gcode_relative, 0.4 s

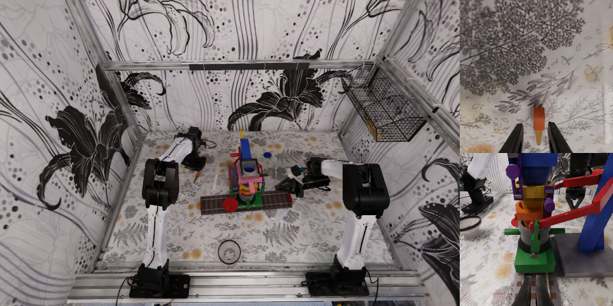R 335 -140 113, -6 97 -22, 100 6 -2, 7. L 483 217 39, 13 -4 -99, -34 -94 -1, 26. Camera -129 58 897, 64 0 -77, -1 -100 -1

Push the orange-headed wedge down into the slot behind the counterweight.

T1 G91 G1 X0.0 Y0.0 Z0.0 A0.0 B0.0 C0.0 S6.6
T2 G91 G1 X0.9 Y-0.1 Z-4.9 A0.0 B0.0 C0.0 S26.9
